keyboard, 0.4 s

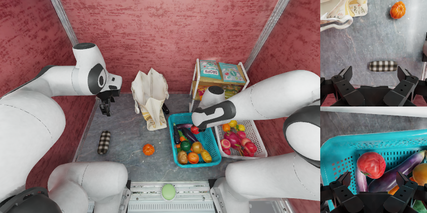R 260 759 480, -1 100 6, 1 6 -100, 85. L -243 552 445, 1 100 1, 3 1 -100, 85. Camera 870, 1 77 64, 100 -1 0

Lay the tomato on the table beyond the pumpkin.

R> a1 f50 w6 i2 l2 x1
